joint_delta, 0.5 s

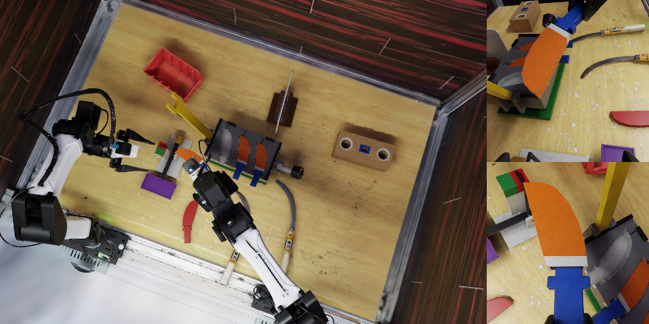R joints 54 86 72 -35 8 -9, 256 19 210, 49 45 -75, 82 -54 20, 18. L joints 12 84 56 -66 68 102, 256 201 192, 16 -91 -38, -98 -13 -12, 71. Camera 69 -144 1469, 20 7 -98, 33 -94 0

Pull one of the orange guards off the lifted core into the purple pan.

R490551558457374334482 L490490495457530530501
